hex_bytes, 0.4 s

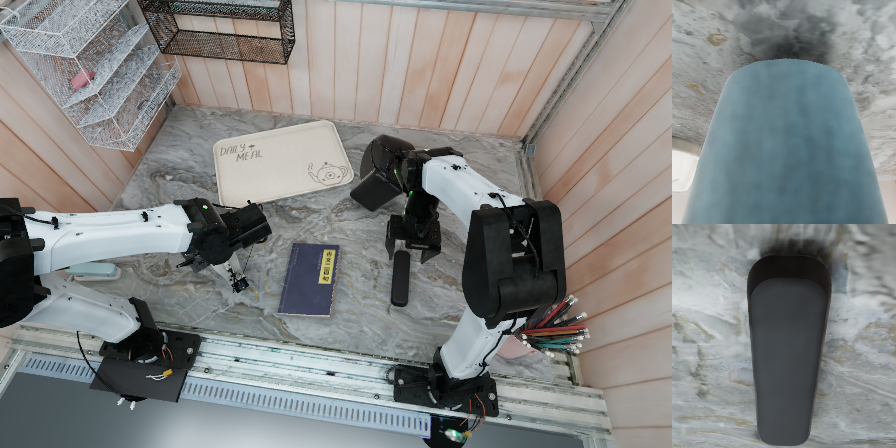R 158 675 340, -4 97 -22, 99 1 -15, 65. L -282 671 373, -39 77 51, -79 0 -61, 77. Camera 760, 0 85 53, 100 0 0

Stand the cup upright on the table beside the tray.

8098007FE8068197FF52886B8268A37FB7BA83344D
